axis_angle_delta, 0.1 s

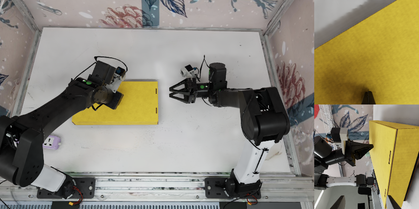R 349 -82 102, -5 100 -7, -2 -7 -100, 52. L 337 145 72, 33 -18 -93, -49 -87 0, 0. Camera -12 -4 847, 38 -2 -92, 0 -100 2

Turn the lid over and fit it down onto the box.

right position: 0.0 -0.1 -0.1; rotation: -0.53 0.21 -0.82 0.5; gripper: 5.1
left position: -0.8 0.3 -1.3; rotation: 0.50 0.87 0.00 2.2
